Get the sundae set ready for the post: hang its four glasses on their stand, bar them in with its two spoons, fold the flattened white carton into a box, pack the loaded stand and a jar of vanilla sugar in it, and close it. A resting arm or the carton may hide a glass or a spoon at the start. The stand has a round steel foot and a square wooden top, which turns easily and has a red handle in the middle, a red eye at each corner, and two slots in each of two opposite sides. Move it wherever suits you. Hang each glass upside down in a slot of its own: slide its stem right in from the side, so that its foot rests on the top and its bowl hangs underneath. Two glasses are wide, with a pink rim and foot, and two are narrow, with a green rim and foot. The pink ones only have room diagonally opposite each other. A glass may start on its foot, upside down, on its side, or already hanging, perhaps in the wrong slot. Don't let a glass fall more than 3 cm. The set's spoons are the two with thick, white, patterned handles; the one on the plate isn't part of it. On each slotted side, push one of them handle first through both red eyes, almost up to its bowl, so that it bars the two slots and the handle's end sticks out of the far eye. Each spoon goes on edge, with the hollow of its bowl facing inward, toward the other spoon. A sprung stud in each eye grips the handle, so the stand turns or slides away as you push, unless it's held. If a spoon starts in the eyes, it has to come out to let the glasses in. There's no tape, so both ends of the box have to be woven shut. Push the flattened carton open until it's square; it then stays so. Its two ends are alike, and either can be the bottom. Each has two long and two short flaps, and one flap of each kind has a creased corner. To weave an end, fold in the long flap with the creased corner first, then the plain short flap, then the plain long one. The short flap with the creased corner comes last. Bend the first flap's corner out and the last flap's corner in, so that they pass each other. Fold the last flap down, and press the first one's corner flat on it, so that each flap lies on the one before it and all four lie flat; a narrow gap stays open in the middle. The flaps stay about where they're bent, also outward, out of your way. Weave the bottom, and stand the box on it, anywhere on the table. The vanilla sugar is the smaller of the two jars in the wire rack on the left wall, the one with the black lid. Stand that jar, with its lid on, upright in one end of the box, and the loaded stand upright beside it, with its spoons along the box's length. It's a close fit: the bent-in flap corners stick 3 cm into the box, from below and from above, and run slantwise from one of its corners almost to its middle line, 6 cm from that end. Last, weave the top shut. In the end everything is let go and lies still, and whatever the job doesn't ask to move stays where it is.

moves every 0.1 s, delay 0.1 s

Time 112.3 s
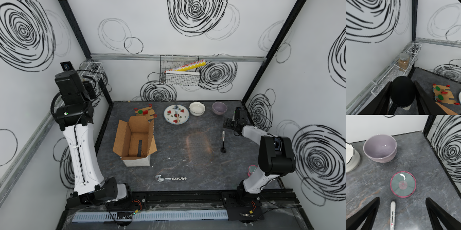C550 R607699399516572568597501477090 L406596367446527579584510554044

L517469487505505502500
L518454489509509503500
L525455490509513504500
L532468493506516503500
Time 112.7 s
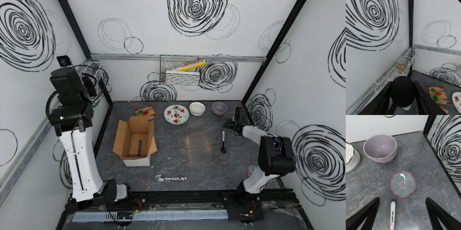C550 R607699399516572568597501477090 L410582363449516584586507551044

L540496495500517502500
L544513496498517501500
L551535493495517500500
L553540487496516500500
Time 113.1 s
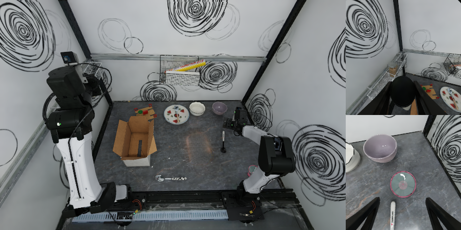C550 R607699399516572568597501477090 L423584362465518592594508534044

L555541484498514500500
L552539483499511499500
L549540485499509498500
L546542487499508498500
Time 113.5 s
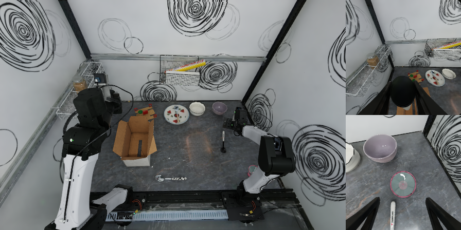C550 R607699399516572568597501477090 L445600357487524596599510511044

L544545488498507497500
L544545488498506497500
L545544488499506496500
L545544488499506496500
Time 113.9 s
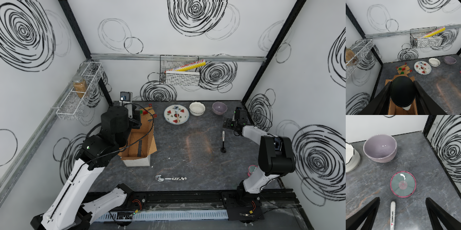C550 R607699399516572568597501477090 L462614353501529596599511496044

L545545488498506495500
L545544488498506495500
L547544489498506494500
L548545489498507494500
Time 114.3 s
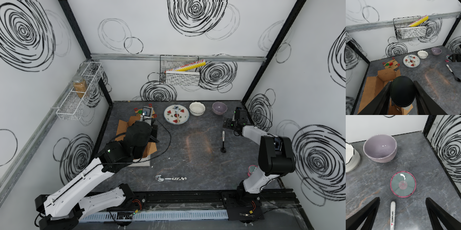C550 R607699399516572568597501477090 L482633348517535592597509479044

L548547490498508494500
L548549490498508494500
L542556492498508495500
L537560493499509494500
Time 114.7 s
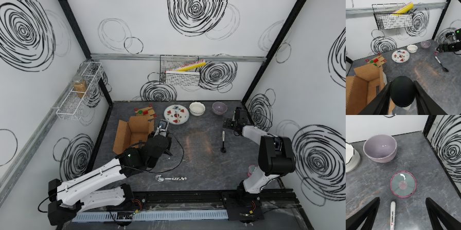C550 R607699399516572568597501477090 L499651345527540588594507467044

L528563494500509493500
L525563495501509492500
L524560496502510492500
L524557496502510492500
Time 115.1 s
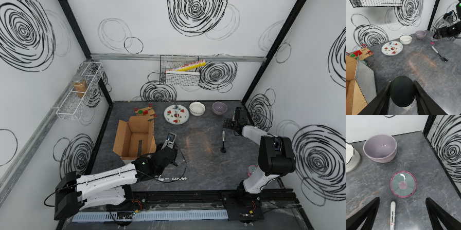C550 R607699399516572568597501477090 L505677343534543583591506460044

L521542497503509492500
L519529497504508491500
L513508499505505491500
L509496499505503492500
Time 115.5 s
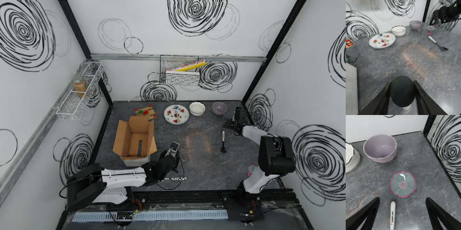C550 R607699399516572568597501477090 L510693342542543580588504452044

L505491499504502494500
L501495498503501497500
L499500498
L497502497
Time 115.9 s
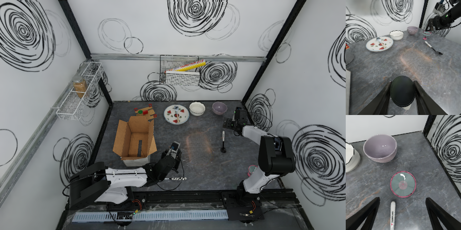C550 R607699399516572568597501477090 L512690343545538581588500452044

L497503498
L497503498
hold
hold
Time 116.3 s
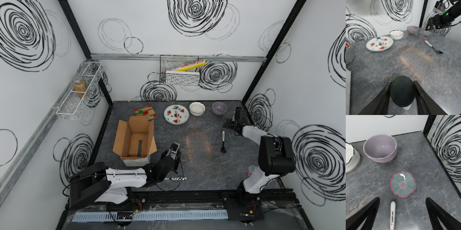C550 R607699399516572568597501477090 L511691342545538581587501451044

hold
L499498500
hold
hold
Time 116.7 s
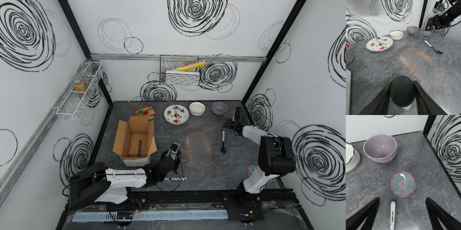C550 R607699399516572568597501477090 L511690342545538581587501451044

hold
hold
hold
L500508500
L500516500
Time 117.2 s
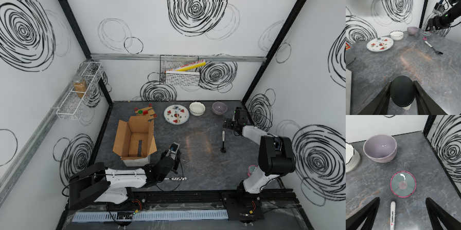C550 R607699399516572568597501477090 L511690342545537581587501452044

L500520500
L501519501
L503511502
L504507502501500497500
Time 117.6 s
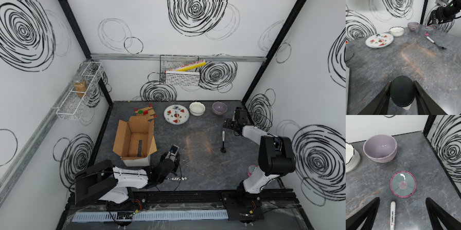C550 R607699399516572568597501477090 L510697342544539581587502452044

L503504502
L502502501
hold
L501501501
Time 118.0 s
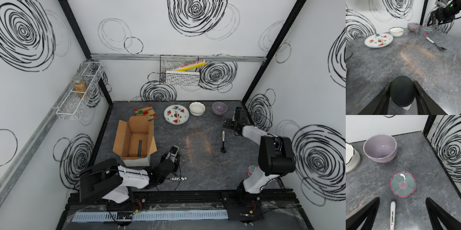C550 R607699399516572568597501477090 L511697342544538581587501452044

L501503501499500500528
L500503501499500500528
L500504500499500501516
L500504499
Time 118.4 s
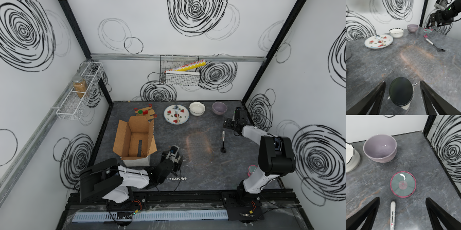C550 R607699399516572568597501477090 L511697342545537581588500452071

L500504499
L500503500
L500503500
L500502499
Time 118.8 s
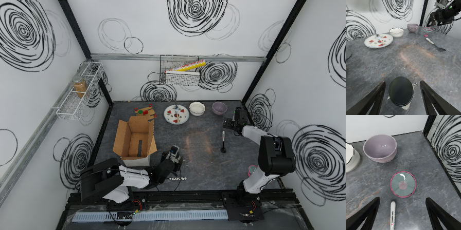C550 R607699399516572568597501477090 L511698342545538581587501452071

hold
hold
L500501500494500503500
L500500500489500506500
L502498500481501510500
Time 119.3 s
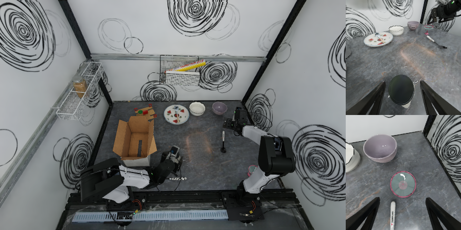C550 R607699399516572568597501477090 L511699342544543579587502451071

L500497500475500513500
L496506497470500517500
L491516491466501521500
L487522488464501523500
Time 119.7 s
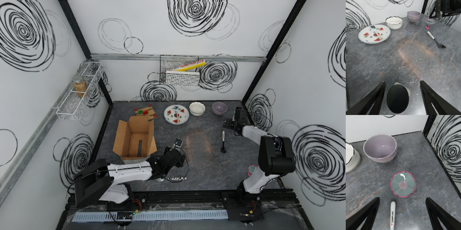C550 R607699399516572568597501477090 L514693345539562568587499451071

L485524486463501524500
L484521484463501523500
L484517483464501523500
L485515483464501522500
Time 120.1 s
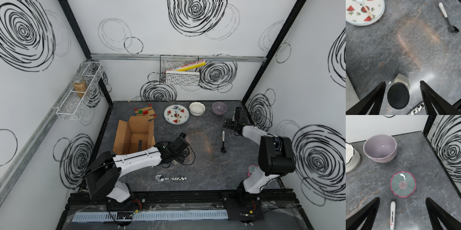C550 R607699399516572568597501477090 L514697344524587543587500451071

L484513482464501521500
L483511482468501519500
L483508481472501516500
L485505482481502512500
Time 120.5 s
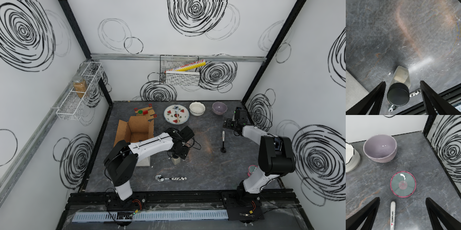C550 R607699399516572568597501477090 L513700344511598519588500452071

L487502485488502508500
L489500489493501505500
L492499493495501503500
L494499496497501502500
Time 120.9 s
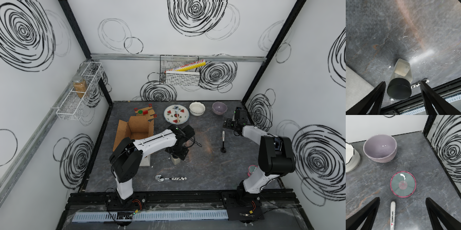C550 R607699399516572568597501477090 L511701340504600508587501451071

L495498498497501502500
L497498499
L498499500
L499501499
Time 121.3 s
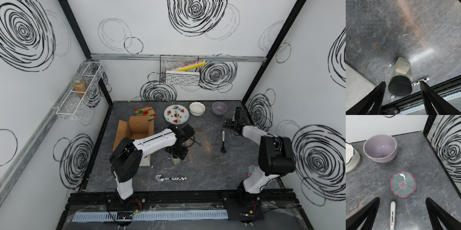C550 R607699399516572568597501477090 L510700340503600507587500451071

L499502499
hold
hold
hold
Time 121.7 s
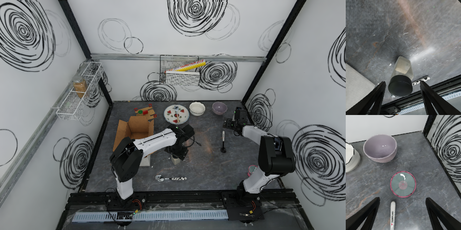C550 R607699399516572568597501477090 L510700340502600506587501450071

hold
L498502501501500500495
L496503501501500500495
L496503501500500500490
L496503499500500500490
L497503498500500500490
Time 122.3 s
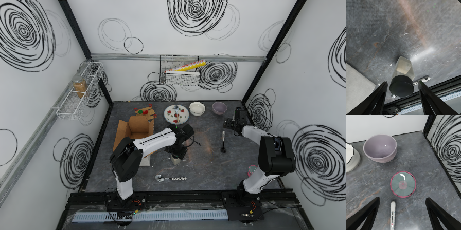C550 R607699399516572568597501477090 L509700340502600506587501451059

L497503497500500500490
L497503497500500500490
L497503497500500500490
L498501498500500500490
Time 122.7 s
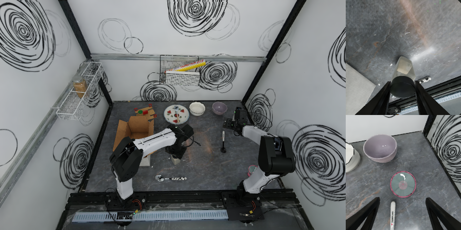C550 R607699399516572568597501477090 L509701340502600505587501451046

L499499499501500500490
L499499499500500500495
L499499499500500500495
L499499499500500500495
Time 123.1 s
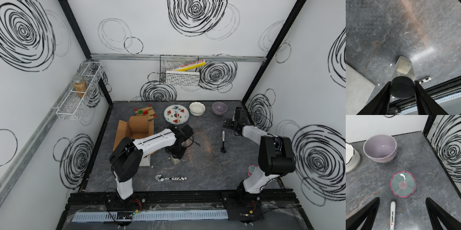C550 R607699399516572568597501477090 L509701340502600505587501451046

L499500499500500500505
hold
hold
hold
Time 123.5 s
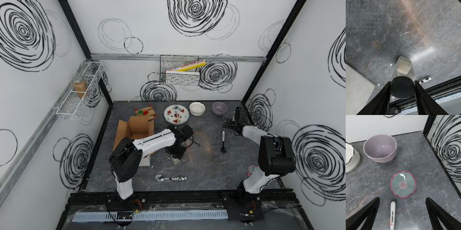C550 R607699399516572568597501477090 L509701340503600505587500451046

L500488500
L500477500
L500461500
L502447502
L499435502505498494500
L494428500507496491500
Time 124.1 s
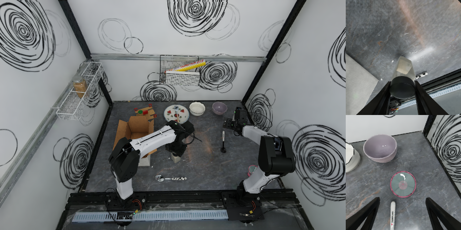C550 R607699399516572568597501477090 L510689341504600506587500451046

L488421498510494487500
L487417500512492485500
L481423502513490486500
L476430503512489487500
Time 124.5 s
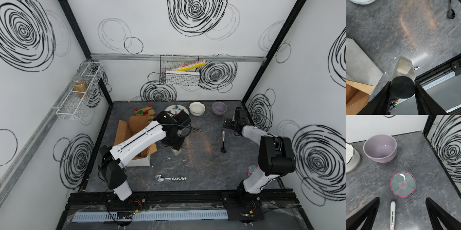C550 R607699399516572568597501477090 L506665340517597519589493455046

L461446505512486492500
L449456507512484495500
L436465508512483498500
L429470509513482500500
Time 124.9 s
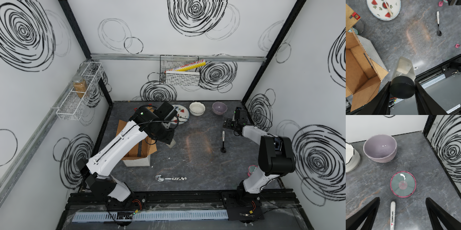C550 R607699399516572568597501477090 L491650340522592532594489467046

L425475509513482502500
L425479509513484503500
L432483510510486504500
L439487510508488504500
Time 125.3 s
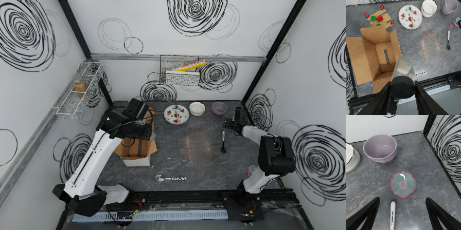C550 R607699399516572568597501477090 L465643342512588546599492489046

L454500509501492504500
L464513508496495503500
L477533506486498503500
L484547505479498502500
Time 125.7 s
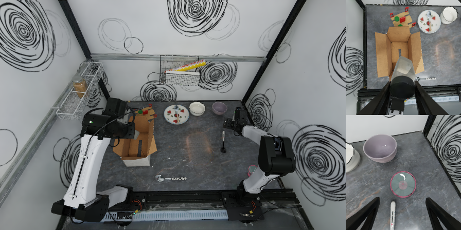C550 R607699399516572568597501477090 L451645342502590545600497502046

L491554505475499501500
L492557505473498501500
L494545504479498501500
L496535504484498500500
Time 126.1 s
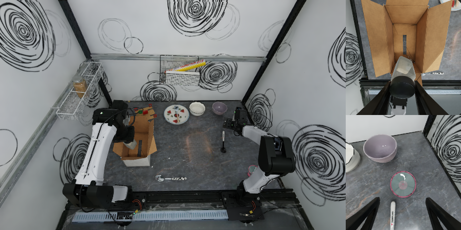C550 R607699399516572568597501477090 L446665342499599513600500506046

L498518504492499500500
L499507505497500500500
L500501506
L500501505
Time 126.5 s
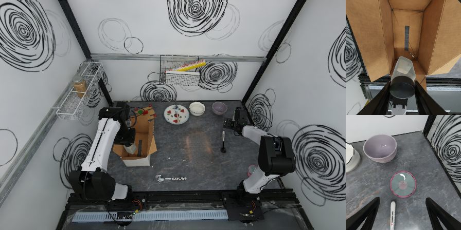C550 R607699399516572568597501477090 L446669341499600506600501507046

L500501505
L500501505
L500501505
L500500505
L500499503
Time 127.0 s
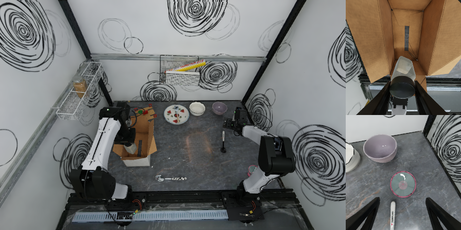C550 R607699399516572568597501477090 L446670342498600505600501506046

L500498502
L500497501
L500497501
L500497501
L500498501
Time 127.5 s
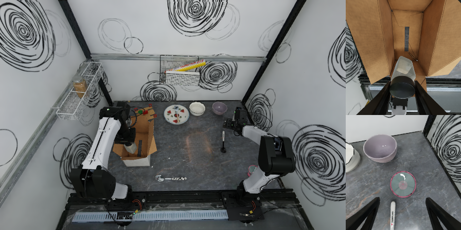C550 R607699399516572568597501477090 L446670343499600506600501506046

hold
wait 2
L500511499
L501522498
L501535497
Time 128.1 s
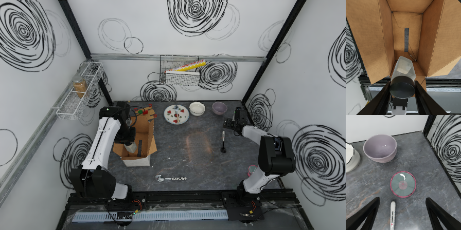C550 R607699399516572568597501477090 L446672343499600506600501506046

L501539496
L501539499503501499500
L501538501504501499500
L502533502504501499500
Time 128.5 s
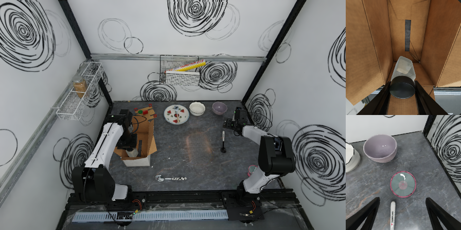C550 R607699399516572568597501477090 L446685340499600502600501506046

L503528502504501500500
L504523501504500500500
L504521499504500500500
L504519498503500500500
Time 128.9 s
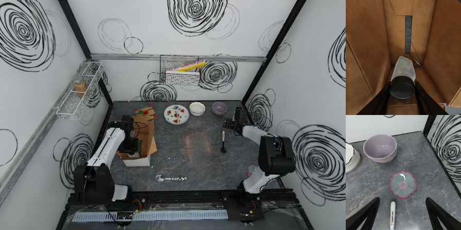C550 R607699399516572568597501477090 L446693340499600503600501506046

L504517498
L504515499
L503514499
L503510499
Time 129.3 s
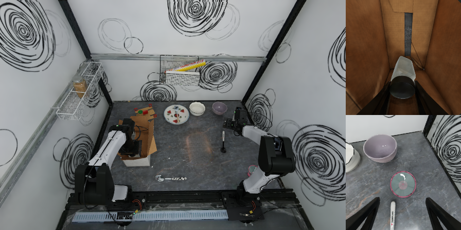C550 R607699399516572568597501477090 L446698340499600505600501505046

L503506498
L503504497
L502504496
L502504495
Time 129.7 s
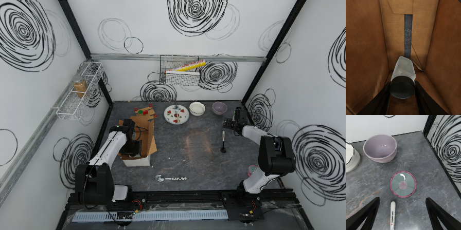C550 R607699399516572568597501477090 L447699341499600506600500505046

L502504495
L502503496
L501501498
hold
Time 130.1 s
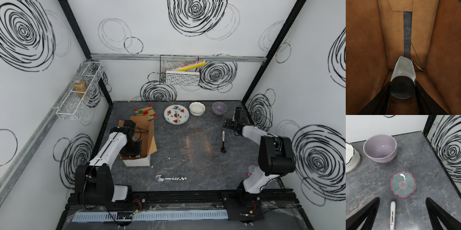C550 R607699399516572568597501477090 L447699340499600506600500505046

hold
hold
hold
L500500499500500500514
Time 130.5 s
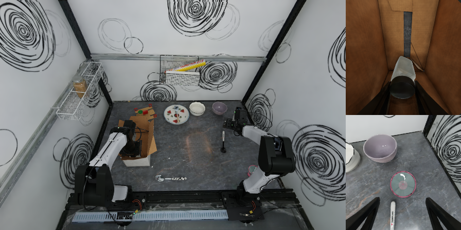C550 R607699399516572568597501477090 L447699340499600506600500506046

L500500499500500500513
L500500499500500500508
hold
hold
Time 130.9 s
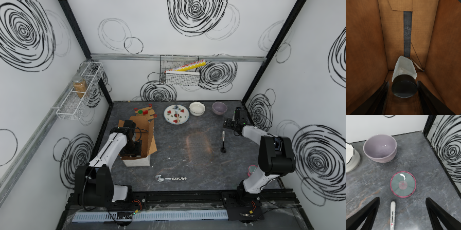C550 R607699399516572568597501477090 L447699340499600506600500506058

hold
L499488501
L500477502
L500462505
L499452506
L499450503
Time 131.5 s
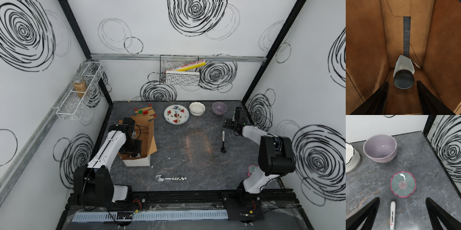C550 R607699399516572568597501477090 L447690342500600509600500506058

L499452499
L500455499499499501500
L500457502501498500500
L501453510508496500500
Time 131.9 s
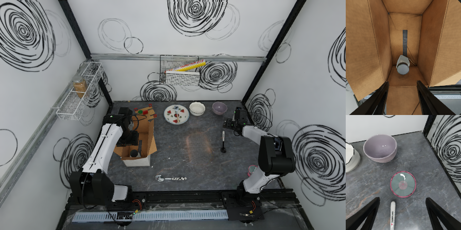C550 R607699399516572568597501477090 L448676344500599513600499506058

L501448518514495500500
L503453529516493500500
L503460538515492501500
L504478552511490502500
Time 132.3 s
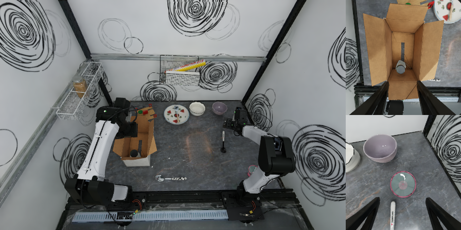C550 R607699399516572568597501477090 L449658352500595531599497511058

L505491564509489502500
L505500574509488502500
L505502581510488502500
L506501585511487502500
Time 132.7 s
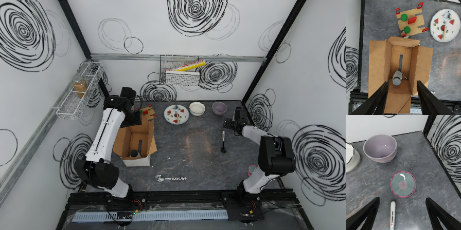C550 R607699399516572568597501477090 L452658371495594534598498520058

L506500586511487502500
L506505582511488502500
L505510577509488502500
L503523565506489503500
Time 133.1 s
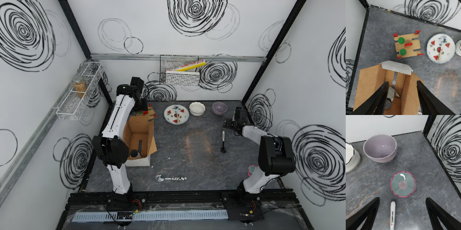C550 R607699399516572568597501477090 L454660393491591540596497529058

L502534558505490503500
L500548543501491504500
L500552538501492504500
L500544531502494503500
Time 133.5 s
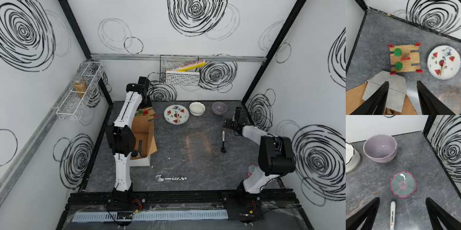C550 R607699399516572568597501477090 L456672408486591540593499536058

L499539525502495503500
L498525519502496502500
L498514515503497502500
L498508511502498502500
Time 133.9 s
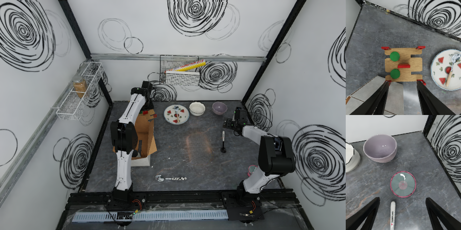C550 R607699399516572568597501477090 L456682414483590539592500540058

L497507509
L497507507
L498507507
L498506506
